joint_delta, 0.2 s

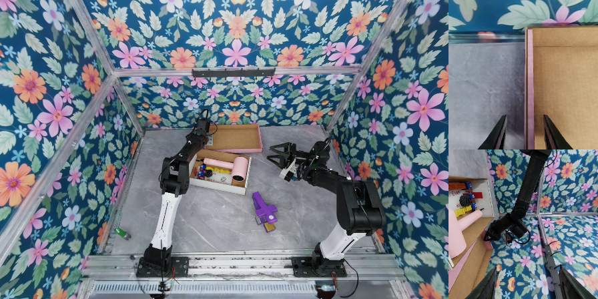R joints 0 99 52 55 -77 -85, 386 -138 237, 21 98 0, -1 0 100, 67. L joints -14 149 130 -29 -10 -11, 642 181 31, 65 2 -76, 2 -100 -2, 39. Camera -107 50 910, 61 1 -79, 0 -100 -2

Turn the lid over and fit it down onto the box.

R500500500500500500501 L501521525533502500499
